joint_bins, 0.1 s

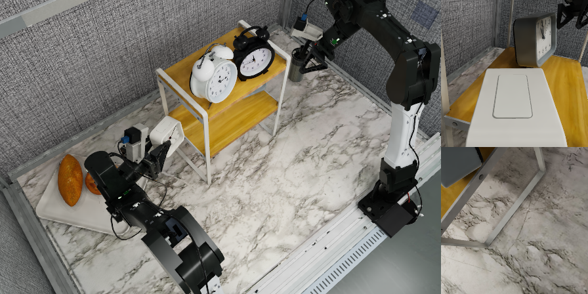R joints -17 113 111 -78 -40 -50, 417 -312 221, 30 57 -76, 65 -71 -27, 83. L joints 6 106 66 23 78 10, 436 183 233, 30 -95 -6, -95 -30 11, 42. Camera -88 391 1062, 42 -33 -85, -61 -79 0

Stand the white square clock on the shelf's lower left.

128 128 128 128 128 128 232 121 131 130 134 127 123 0
